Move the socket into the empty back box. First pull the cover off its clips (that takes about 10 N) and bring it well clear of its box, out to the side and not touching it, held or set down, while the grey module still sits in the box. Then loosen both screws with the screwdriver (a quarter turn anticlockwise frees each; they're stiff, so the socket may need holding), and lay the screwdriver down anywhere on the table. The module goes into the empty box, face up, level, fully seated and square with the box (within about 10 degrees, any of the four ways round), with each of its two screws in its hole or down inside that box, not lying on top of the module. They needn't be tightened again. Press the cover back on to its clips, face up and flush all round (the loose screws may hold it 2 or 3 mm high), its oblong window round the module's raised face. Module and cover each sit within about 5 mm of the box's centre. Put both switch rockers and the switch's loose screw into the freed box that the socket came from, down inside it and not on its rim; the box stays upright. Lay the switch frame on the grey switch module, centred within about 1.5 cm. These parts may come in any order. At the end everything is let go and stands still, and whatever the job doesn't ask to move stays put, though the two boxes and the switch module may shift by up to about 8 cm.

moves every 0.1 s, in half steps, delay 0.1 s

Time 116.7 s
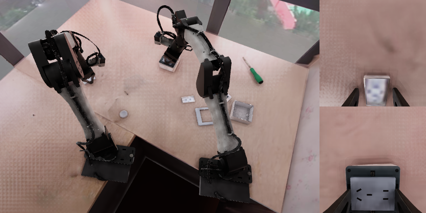C563 R512671405465592519545499589063 L411683380499600499561500420035

L500500498500500500485
R502504498 L500502498500500500489
R502504498 L500500498500500500489
R502504498 L500502498500500500489
R502504498 L500500498
R502504498
R502504498
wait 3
R502504498
hold
hold
R500498500
R500496500
R504494501
R508494503502502500490
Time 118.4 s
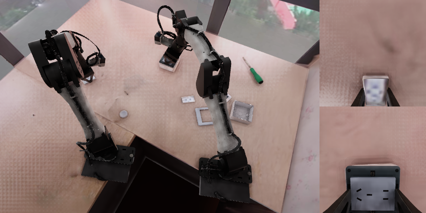C563 R512671405465592518545499589063 L411683380499600499561500420031

R508498501500502500490
R508504499
R508504501
R508504499
R506504501
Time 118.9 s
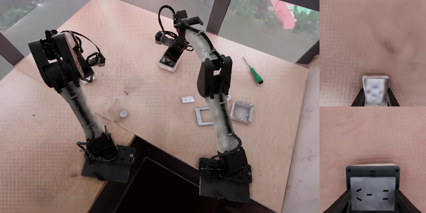C563 R513671405463591518545501589063 L411683380499600499561500420031

R508504499
R508504499499500494490
R508504499499502494490
R506502501
R506502499
R504502499
R506502499
R504502499
R504502499
R504502499
